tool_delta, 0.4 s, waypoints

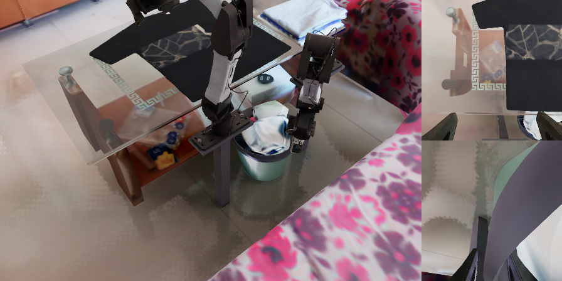R 301 1113 968, -4 98 18, -96 -9 27, 34. L -197 592 1006, -28 88 38, 79 -2 62, 92. Camera 1339, -3 76 65, 100 3 0

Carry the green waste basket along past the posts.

R500500500500500500466 L500500500500500500454
